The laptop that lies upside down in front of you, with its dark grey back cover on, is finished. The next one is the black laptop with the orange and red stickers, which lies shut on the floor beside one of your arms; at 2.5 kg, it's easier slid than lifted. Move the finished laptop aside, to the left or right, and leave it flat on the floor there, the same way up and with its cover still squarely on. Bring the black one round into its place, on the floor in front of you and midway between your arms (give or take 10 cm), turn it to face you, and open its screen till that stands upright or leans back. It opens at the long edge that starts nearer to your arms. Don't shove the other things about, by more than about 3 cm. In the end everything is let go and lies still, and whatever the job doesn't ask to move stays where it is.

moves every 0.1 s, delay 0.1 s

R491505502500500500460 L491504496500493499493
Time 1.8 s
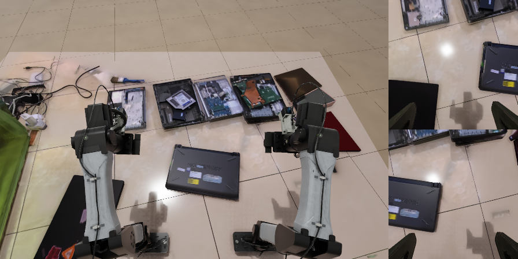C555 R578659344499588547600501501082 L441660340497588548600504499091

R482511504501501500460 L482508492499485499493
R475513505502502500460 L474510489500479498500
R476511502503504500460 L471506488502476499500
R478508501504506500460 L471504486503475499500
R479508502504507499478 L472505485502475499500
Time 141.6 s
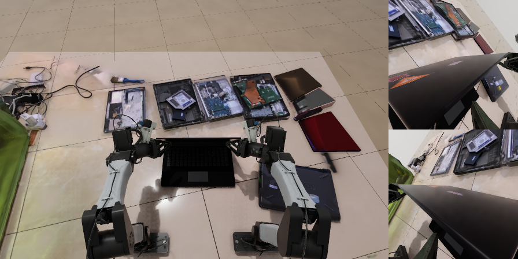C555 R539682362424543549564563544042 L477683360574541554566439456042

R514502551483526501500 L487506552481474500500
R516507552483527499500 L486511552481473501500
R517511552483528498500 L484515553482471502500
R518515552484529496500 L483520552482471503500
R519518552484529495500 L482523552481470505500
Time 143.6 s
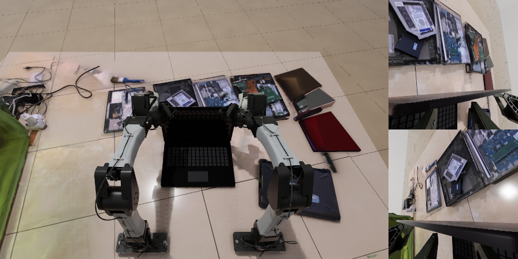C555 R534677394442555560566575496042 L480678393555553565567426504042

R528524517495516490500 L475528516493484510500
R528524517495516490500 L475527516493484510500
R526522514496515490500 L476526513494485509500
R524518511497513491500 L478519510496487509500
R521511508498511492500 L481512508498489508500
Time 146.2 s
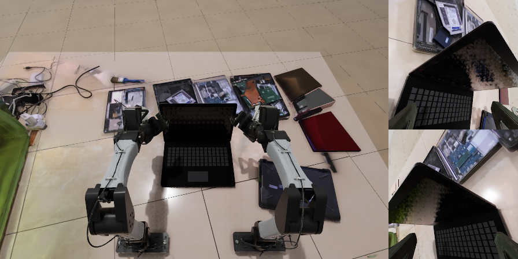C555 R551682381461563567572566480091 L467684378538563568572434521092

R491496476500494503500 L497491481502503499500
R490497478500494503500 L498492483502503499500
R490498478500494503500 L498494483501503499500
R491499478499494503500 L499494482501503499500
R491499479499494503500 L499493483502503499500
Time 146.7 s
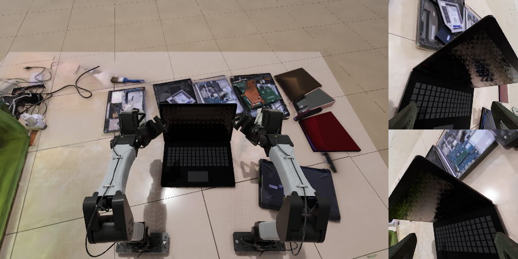C555 R552681377461563568572566480091 L466683374538563568572434521092

R490498482500494503500 L500493486502503500500
R489499484500494503500 L500494489501503500500
R488500486499494503500 L501495491501503499500
R488500487499494503500 L501494492502502499500
R488500487499494503500 L501494493502502499500
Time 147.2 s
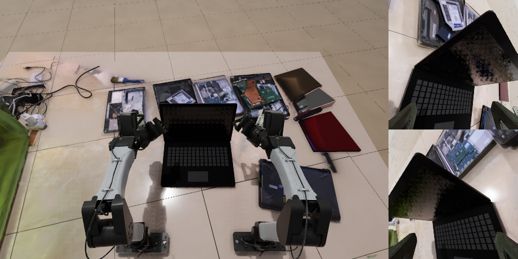C555 R553681376461563568572566480091 L466683372539563568572434520092

R488499487499494503500 L501494493502502499500
R490499489500495503500 L501494494
R492499493500496502500 L501497495
R494500496 L501500497
R496501499 L500502498
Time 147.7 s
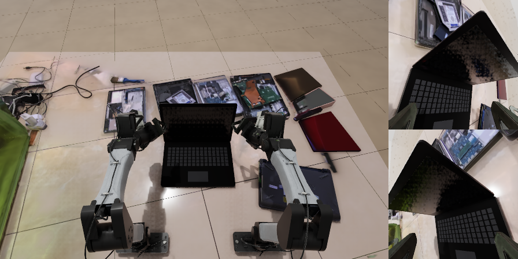C555 R551680373456562565571568483091 L466681370540561568572433517092

hold
hold
hold
hold
hold
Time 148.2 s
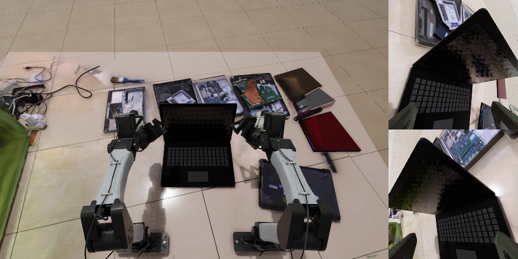C555 R551680373456562565571568483091 L466682370541561568572433518092

hold
hold
hold
hold
hold
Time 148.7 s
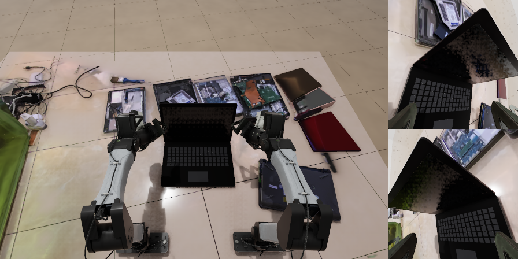C555 R550680373456562565571568483091 L466682370541561568572433518092

hold
hold
hold
hold
hold
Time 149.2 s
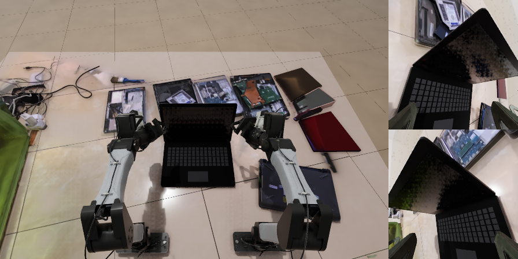C555 R550680373456562565571568483091 L466682370541561568572433518092

done
